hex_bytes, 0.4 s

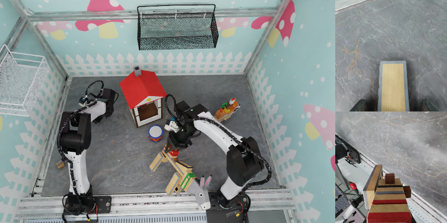R 24 843 299, -54 74 -40, 74 64 19, 31. L -401 972 555, -66 71 25, 37 2 93, 62. Camera 986, 1 86 51, 100 -2 0

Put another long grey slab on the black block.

800800800800800800FFF8058007FF80B8177F8CB9
